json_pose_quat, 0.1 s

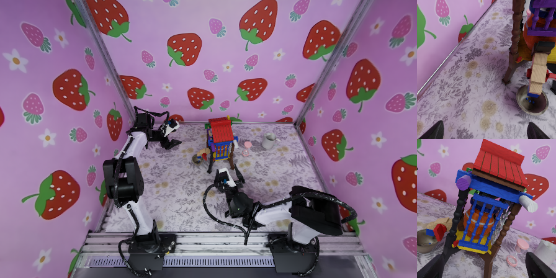R 259 -23 207, 99 14 4, 12 -93 34, 79. L 464 228 201, 44 -72 -54, -89 -41 -18, 80. Camera -124 55 882, 64 0 -77, 0 -100 -1
{"right": {"position": [0.259, -0.023, 0.207], "rotation": [0.072, 0.671, 0.168, 0.719], "gripper": 0.079}, "left": {"position": [0.464, 0.228, 0.201], "rotation": [0.190, 0.714, -0.509, 0.441], "gripper": 0.080}}

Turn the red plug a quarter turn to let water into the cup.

{"right": {"position": [0.257, -0.028, 0.206], "rotation": [0.078, 0.672, 0.176, 0.715]}, "left": {"position": [0.460, 0.232, 0.223], "rotation": [0.172, 0.700, -0.512, 0.467]}}
